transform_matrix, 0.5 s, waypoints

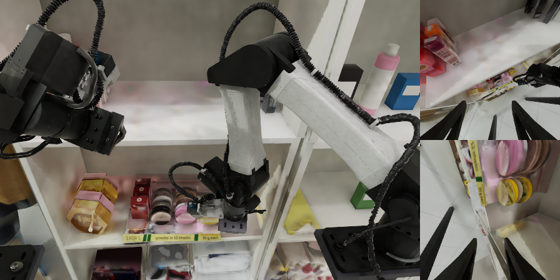R 264 -128 123, 38 -5 -92, 91 -16 38, 44. L 229 144 456, 73 -26 -63, -44 -89 -13, 73. Camera -230 13 769, 79 -11 -60, -10 -99 5
right matrix: 0.166 0.911 0.377 0.264 0.986 -0.158 -0.051 -0.128 0.013 0.380 -0.925 0.123; gripper: 0.044
left matrix: 0.526 -0.436 0.730 0.229 -0.373 -0.890 -0.262 0.144 0.764 -0.134 -0.631 0.456; gripper: 0.073

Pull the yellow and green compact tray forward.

right matrix: 0.006 0.919 0.393 0.280 1.000 0.001 -0.016 -0.111 -0.015 0.393 -0.919 0.061; gripper: 0.039
left matrix: 0.511 -0.410 0.755 0.232 -0.340 -0.904 -0.261 0.144 0.789 -0.123 -0.602 0.461; gripper: 0.071
